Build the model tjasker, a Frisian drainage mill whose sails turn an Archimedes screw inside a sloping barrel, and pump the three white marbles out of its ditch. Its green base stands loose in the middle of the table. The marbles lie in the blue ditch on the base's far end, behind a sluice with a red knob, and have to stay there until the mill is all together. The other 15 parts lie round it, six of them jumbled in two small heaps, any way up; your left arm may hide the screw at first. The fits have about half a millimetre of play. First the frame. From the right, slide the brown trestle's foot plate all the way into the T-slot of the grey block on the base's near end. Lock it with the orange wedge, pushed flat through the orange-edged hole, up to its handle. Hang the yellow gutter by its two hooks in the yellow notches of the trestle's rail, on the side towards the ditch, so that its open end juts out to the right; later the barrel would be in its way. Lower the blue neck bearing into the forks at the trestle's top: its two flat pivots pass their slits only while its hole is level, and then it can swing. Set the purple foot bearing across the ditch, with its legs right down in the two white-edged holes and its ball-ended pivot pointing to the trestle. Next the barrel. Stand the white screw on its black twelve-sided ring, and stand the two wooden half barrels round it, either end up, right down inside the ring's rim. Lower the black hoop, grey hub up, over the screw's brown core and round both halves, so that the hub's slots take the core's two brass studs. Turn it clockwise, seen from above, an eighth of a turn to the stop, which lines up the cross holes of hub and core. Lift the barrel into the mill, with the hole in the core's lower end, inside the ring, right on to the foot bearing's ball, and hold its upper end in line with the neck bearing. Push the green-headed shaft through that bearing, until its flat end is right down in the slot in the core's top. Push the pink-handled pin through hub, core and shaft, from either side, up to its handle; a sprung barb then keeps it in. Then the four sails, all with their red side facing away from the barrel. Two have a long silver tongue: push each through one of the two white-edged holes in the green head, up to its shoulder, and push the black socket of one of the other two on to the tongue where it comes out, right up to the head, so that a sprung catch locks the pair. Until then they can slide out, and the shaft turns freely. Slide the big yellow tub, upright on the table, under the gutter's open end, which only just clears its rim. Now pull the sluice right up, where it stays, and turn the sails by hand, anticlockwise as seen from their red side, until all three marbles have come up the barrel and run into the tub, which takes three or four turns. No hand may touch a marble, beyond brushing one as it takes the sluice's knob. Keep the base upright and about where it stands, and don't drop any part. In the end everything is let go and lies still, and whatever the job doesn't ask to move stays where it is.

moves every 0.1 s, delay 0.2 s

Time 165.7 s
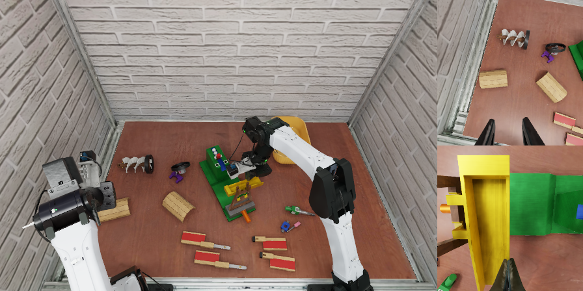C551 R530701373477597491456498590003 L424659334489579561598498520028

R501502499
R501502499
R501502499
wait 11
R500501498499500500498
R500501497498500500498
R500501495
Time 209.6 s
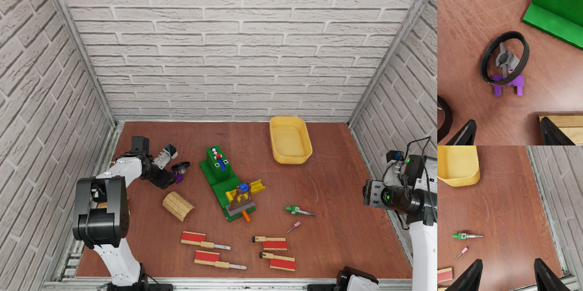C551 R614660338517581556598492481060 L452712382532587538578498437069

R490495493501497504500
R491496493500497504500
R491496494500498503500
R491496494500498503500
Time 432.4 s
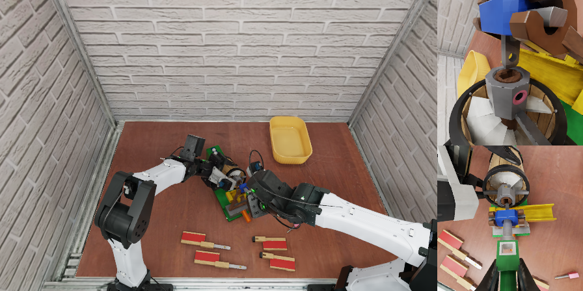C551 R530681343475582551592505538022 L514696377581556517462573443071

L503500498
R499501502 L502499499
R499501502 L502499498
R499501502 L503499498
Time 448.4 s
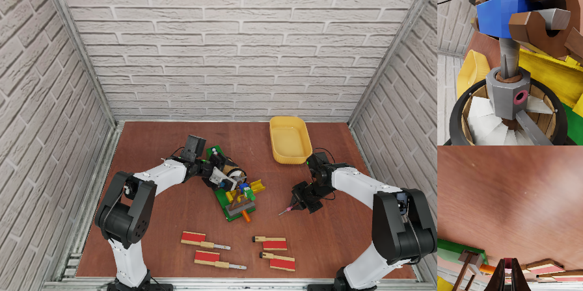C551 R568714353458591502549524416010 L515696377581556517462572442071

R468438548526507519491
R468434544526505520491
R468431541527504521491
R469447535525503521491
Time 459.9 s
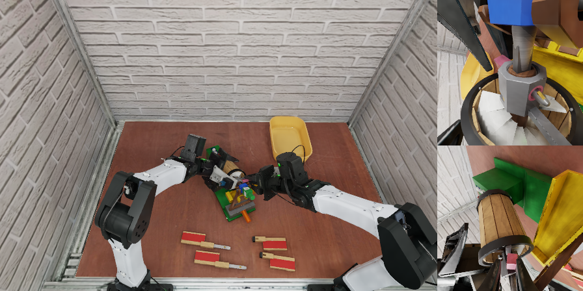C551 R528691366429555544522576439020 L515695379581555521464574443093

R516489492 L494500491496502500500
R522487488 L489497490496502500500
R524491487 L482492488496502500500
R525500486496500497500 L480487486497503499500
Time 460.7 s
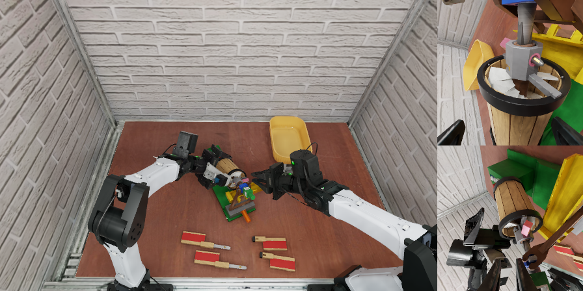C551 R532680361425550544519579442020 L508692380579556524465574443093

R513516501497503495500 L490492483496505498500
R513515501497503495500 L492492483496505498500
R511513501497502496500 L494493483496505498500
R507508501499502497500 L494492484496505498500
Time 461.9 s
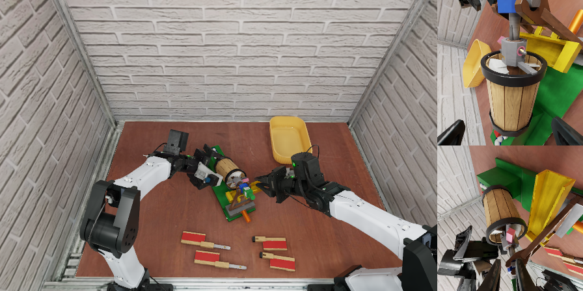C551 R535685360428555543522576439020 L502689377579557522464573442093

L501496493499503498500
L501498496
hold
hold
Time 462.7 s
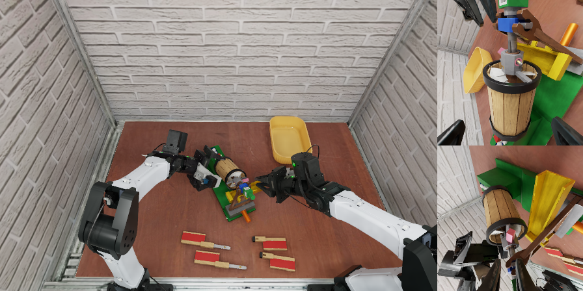C551 R536685361428555543522576439020 L502688375581555518463573442093

R504488494508490491519 L480520483488494505485
R506485493511487488500 L474527476483492506500
R505487493509489490500 L479524479485493505500
R506496492509487489500 L478526477484492506500
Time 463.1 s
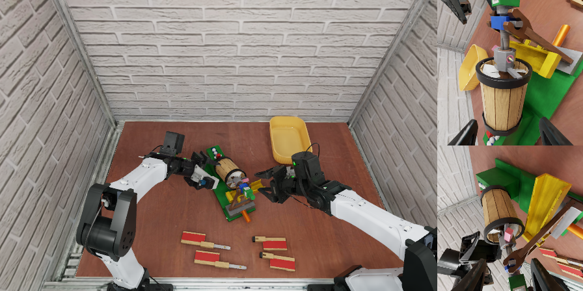C551 R536684360430558542529577443052 L499690372580557517464569437065

R506504490509486488500 L477527474482491507500
R505504491508488490500 L480523477485492506500
R504505490509486491500 L479524475483491506500
R505507489510484490500 L478526471482491507500
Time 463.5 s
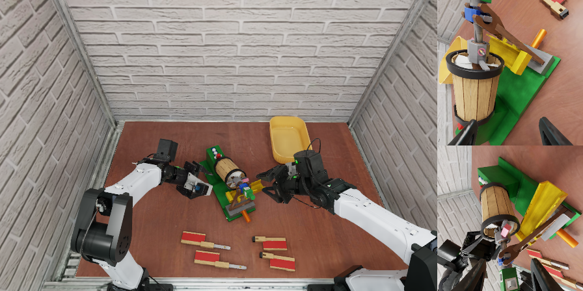C551 R538683358432562539544578454052 L492696365577562513466558426065

R505508490507486491500 L481523475484492506500
R505512487507485490500 L480524471483492507500
R506514485508483490500 L479524468481491507500
R505512486506486492500 L482522471484493506500
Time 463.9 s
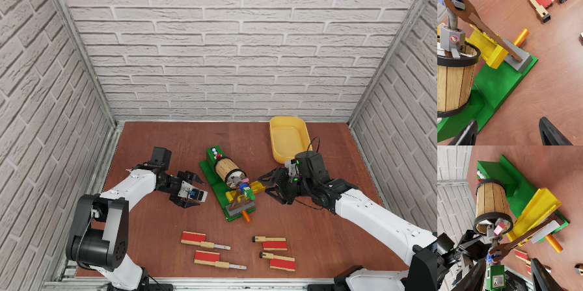C551 R540685357433564538555577468052 L487700358574566510470546417065

R505512486507485491500 L482522468482492506500
R505511485508483491500 L481523464481492507500
R504510487506485492500 L484520469483493506500
R505511485506484492500 L483520465481493506500
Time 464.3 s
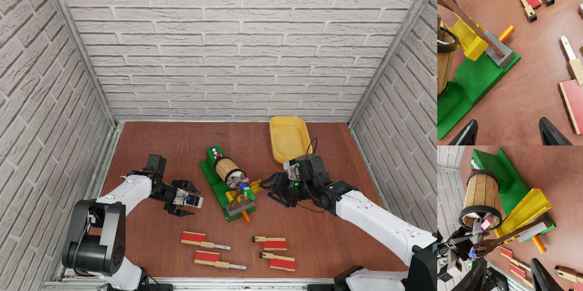C551 R542688355435568535566573482052 L482705351572569506474534410065

R506512484507483491500 L483520461480492506500
R505511486506485493500 L485519465482493506500
R505512485506483492500 L487517465482494506500
R505512484508481492500 L488515466483494505500
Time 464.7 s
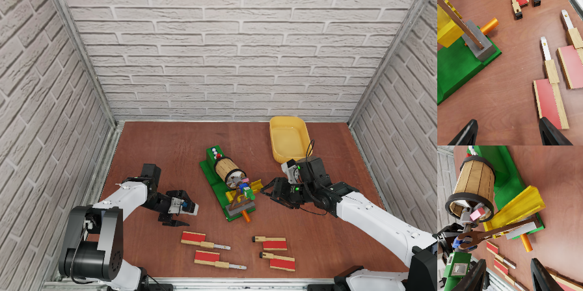C551 R544691352437571532574567497052 L477709342570572500480520404065

R507514482509479491500 L489515467484495505500
R508515480509477490500 L490513471485496505500
R507514480510476491500 L494509480489498504500
R506513480510476491500 L495508485491498504500
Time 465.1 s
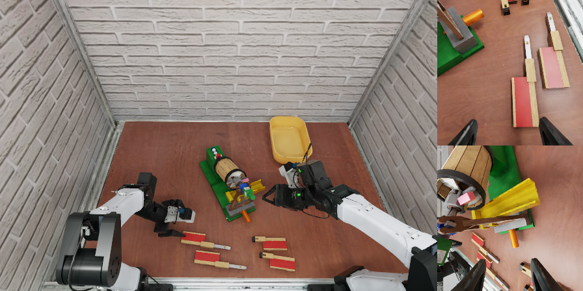C551 R546695349439574528579559515052 L474712334568573496485508402065

R507513479510475492500 L496508487493499504500
R507513479509475492500 L496507488493499504500
R507512479509475493500 L496507489494499503500
R506512478509474493500 L496507489494499503500
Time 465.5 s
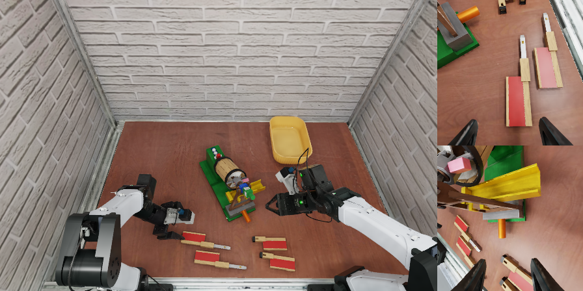C551 R549699346441577524579548538052 L474712333568573494486505401065

R505512477509474494500 L497506491495500503500
R505512477509474494500 L498504494496500502500
R505512477509474495500 L499502497
R505511477508474495500 L500502499
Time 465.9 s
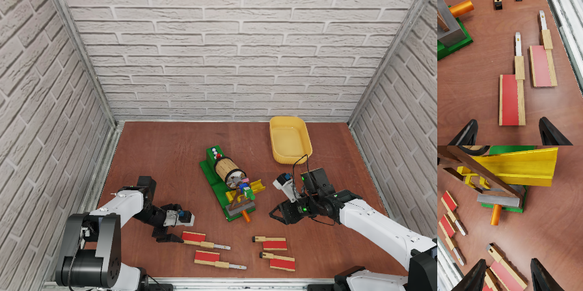C551 R551703342443580520571535561052 L473714330566575492486501401065

R505510477508474496500
R504509476508473497500
R504509475508473497500
R504509474507473498500
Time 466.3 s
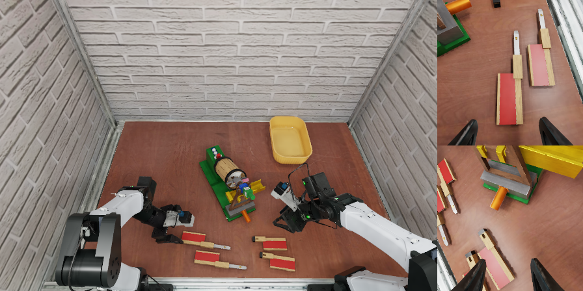C551 R553706337445582516557522579053 L473714330566575490486499401065

R504509474507473498500
R504509474506474499500
R501505478503480500500
R500504479502482501500
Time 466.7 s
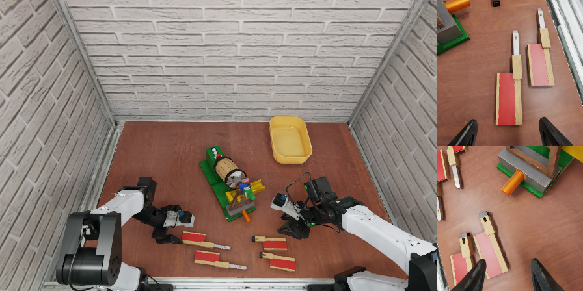C551 R556709333446583512537510592053 L473714330566575490486499401065

R500503480502483502500
R500504479501483502500
R500503481499487502500
R499503481499488502500
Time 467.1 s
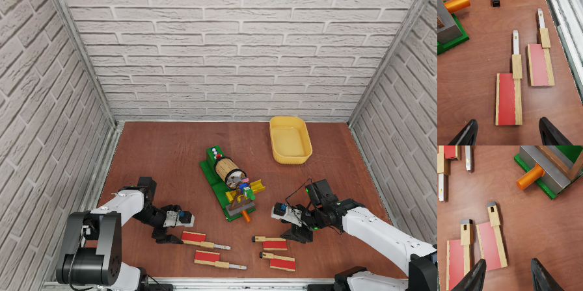C551 R557711330446584510521502598053 L473714330566575490486498401065

R499503480499488503500
R499503480498488503500
R499502481498489503500
R498501483497491503500
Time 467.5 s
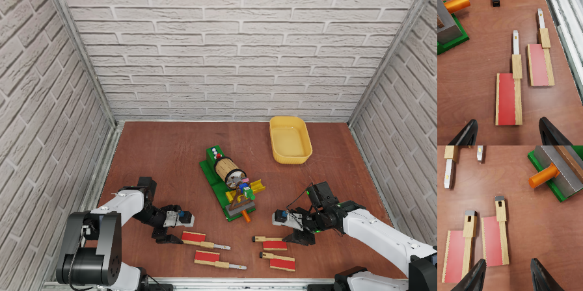C551 R557712328446584508509496599053 L473714330566575490486498401065

R498501484495493503500
R498500485494496503500
R498499486494497503500
R497499486493498503500
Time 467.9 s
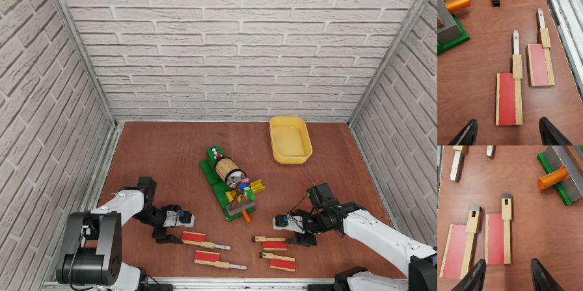C551 R558713327446584507502493600053 L473714330566575490486499401065

R497499486493499503500
R498499489494499503500
R498500492496500502500
R499500495497500501500
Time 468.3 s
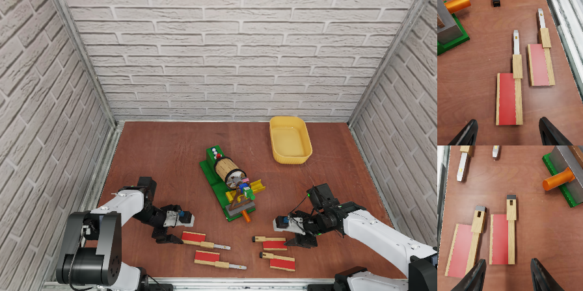C551 R557712325445583504500495600053 L473714330566575490486499401065

R500500498
hold
hold
hold
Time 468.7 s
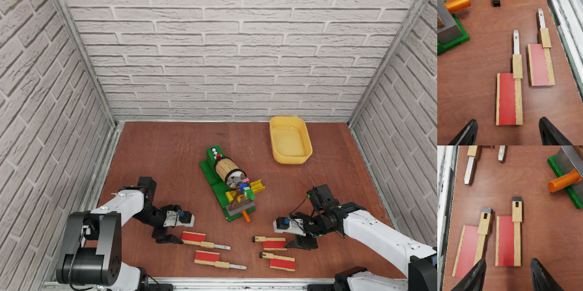C551 R557712323444583501500498600053 L473714330566575490486499401065

R500500502
R500500502
R500500502
hold
R493507500 L508507499
R487514499 L515514497
R488514499 L514515496
R489516501 L513517495
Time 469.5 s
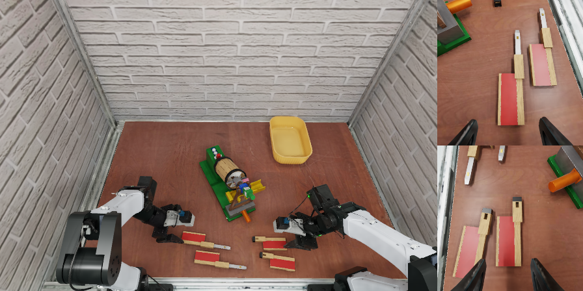C551 R556713323443582501500499600053 L474715330565575491486500401065

R490515505 L511516498
R490516504 L512517497
R493513504503501499500 L510514497
R495512506503501499500 L506512498
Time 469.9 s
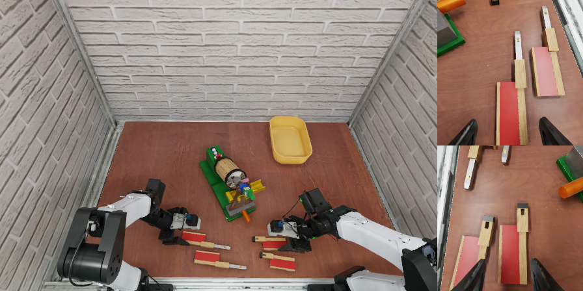C551 R553717322443582499499501600053 L478719329565575490485500401065

R497512506503501499500 L503511499
R498512504503501498500 L502511497
R499512502503501498500 L502512495
R499512503503500498500 L502512494
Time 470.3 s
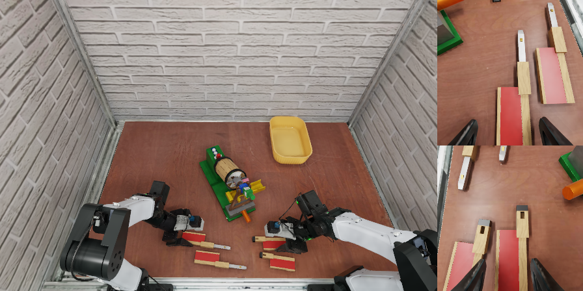C551 R551720322442582499499501600053 L480722330565575491486500401065

R499512503 L502511494
R500511502 L502509495
R500509502503500498500 L502508495
R500507502 L501507494
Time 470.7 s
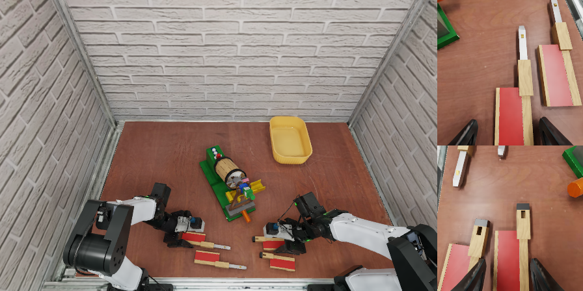C551 R551722322443582499499500600053 L480725330565575491486500401065

R500506501 L500505493
R500505501 L500504493
R501505500 L500504493
R501505500 L500504493
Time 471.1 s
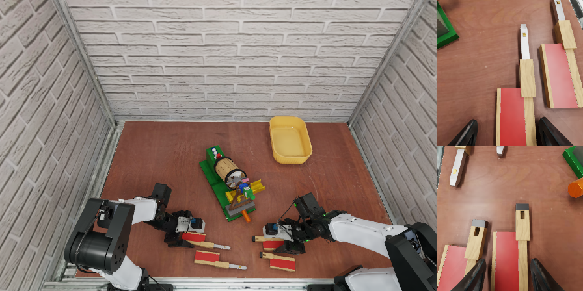C551 R550723323442582500499499600053 L481726330566575491486501401065

R501504500 L500504493
R501503501 L500503494
L500502496
L500502497
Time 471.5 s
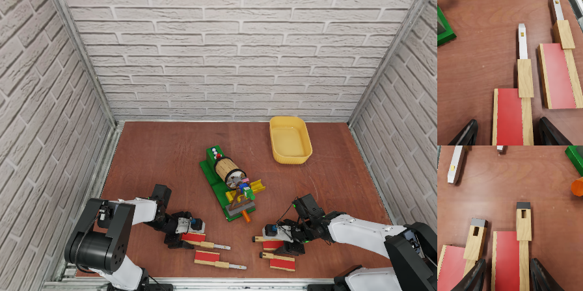C551 R550724323444583501499498600053 L481726329566575491487500401065

L499502498
L499502499
L498502500
L498501500
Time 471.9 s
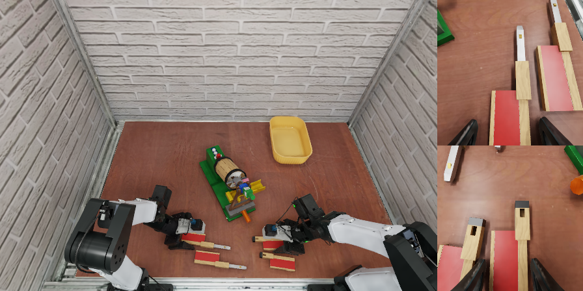C551 R550724323444583502499498600053 L481726329567574490487499401065

L498501500
L498501500
L498501500
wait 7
R500499500499500500495 L499501500500500500495
R500500500499500500495 L499500500500500500495
R500499500499500500495 L500500500501500500492
R500499500500500501492 L500500501501500500492
R499498500500500501495 L500500501501500500492
R499498500500500501492 L500500501501500500492
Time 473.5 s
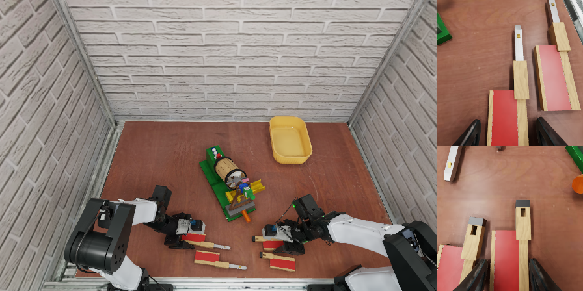C551 R551725323444583501499498600048 L481726328566574490486498401057

R499498500500500501492 L500500501501500500492
R500498501500500501492 L500500501501500500492
R499498500500500501492 L500500501501500500492
R499499500500500501495 L500500502501499500492
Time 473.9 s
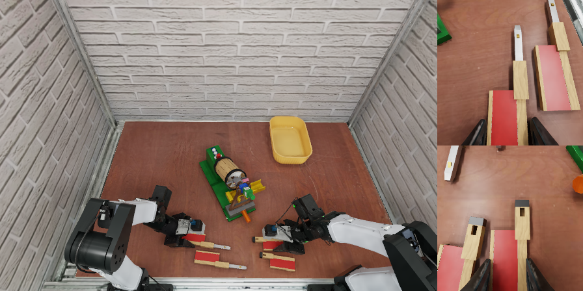C551 R551725323444583501499498600040 L481726328566574490486498401045

R499499500500500501495 L500500502501499500492
R499499500501500500506 L500500502501500500495
L500500501501500500495
R500494502 L500494502501499500506
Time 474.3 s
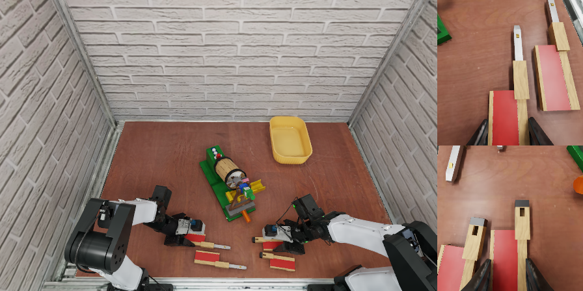C551 R551725322444583501499499600040 L481726328566574490486499401040

R501489503 L500488502
R500479509503500502500 L500478503504501504500
R498471515506499505500 L502469504507502507500
R498470524511497508500 L504467508511503510500
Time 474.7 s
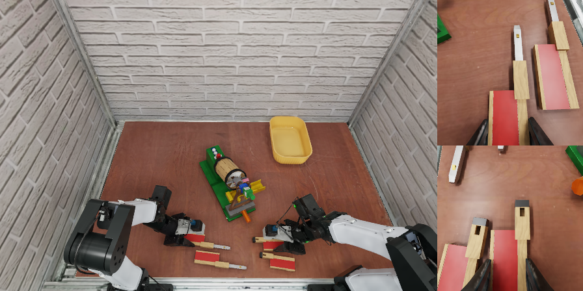C551 R551723322444583501499498600040 L480726328565575490486499401039

R497474527515495510500 L506471509513503512500
R498478530518493511500 L505476509514502513500
R497478533521491512500 L504477511516500513500
R498475537524491512500 L505472515519498511500
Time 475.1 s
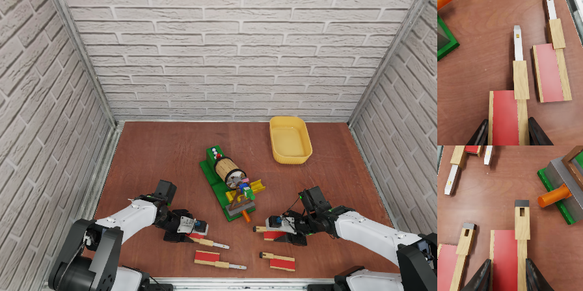C551 R551716329438578508500489599040 L481718329554584497479509403039

R498474539526491511500 L506467518521497510500
R500474537527491510500 L507462519523495508500
R501474537528491509500 L507459520524494506500
R503473536529492508500 L507457519525493503500
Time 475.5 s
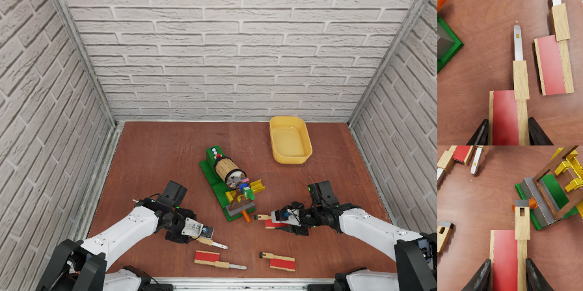C551 R552710338429568518497471596040 L481713330540591510473522406039

R505473536529492507500 L508456518526492501500
R507472534530493506500 L509455517526491498500
R509472533530493505500 L510455517527491495500
R510472531530493504500 L510453517527489492500
